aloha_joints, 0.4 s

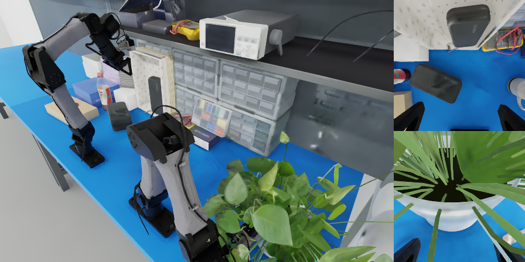R joints -101 102 38 -1 -63 -67, 93 -552 51, 84 -36 -40, -37 -93 5, 92. L joints 11 77 99 -84 7 12, 281 267 310, 46 -2 -89, -4 -100 1, 92. Camera -250 -639 663, 62 54 -57, 66 -75 0
[0.199, 1.352, 1.727, -1.466, 0.124, 0.202, 1.00, -1.770, 1.782, 0.660, -0.021, -1.101, -1.172, 1.00]

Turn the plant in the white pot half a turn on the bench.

[0.199, 1.352, 1.727, -1.466, 0.124, 0.202, 1.00, -1.749, 1.900, 0.868, -0.390, -1.145, -1.422, 1.00]
